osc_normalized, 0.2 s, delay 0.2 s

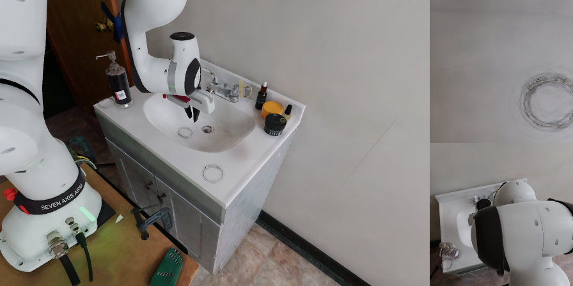R 486 15 -43, 15 3 -99, -1 100 3, 22. Camera -39 -440 534, 58 38 -72, 59 -80 6

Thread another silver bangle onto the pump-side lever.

[0.002, 0.000, 0.000, -0.004, 0.001, -0.004, 0.47]
